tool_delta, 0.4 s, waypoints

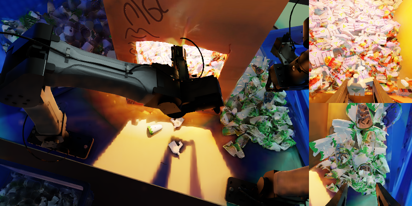R 351 574 324, -4 99 13, 99 3 11, 45. L 88 571 339, 23 66 71, 96 -27 -6, 36. Camera 717, 0 90 43, 100 0 0

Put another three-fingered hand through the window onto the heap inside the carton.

R500500500500500500501 L532499545499524515495
